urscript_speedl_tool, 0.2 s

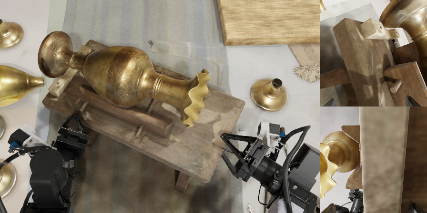R 169 716 268, -79 7 61, 6 100 -5, 71. L -196 709 302, -5 32 94, 49 -81 31, 68. Camera 970, 2 89 45, 100 -3 0

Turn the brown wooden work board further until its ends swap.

speedl(in_tool([0.113, -0.003, 0.027, -0.02, -0.10, 0.05]), a=5) # right
rq_move(60) # right
speedl(in_tool([-0.060, 0.022, -0.025, -0.42, -0.01, -0.50]), a=5) # left
rq_move(31) # left
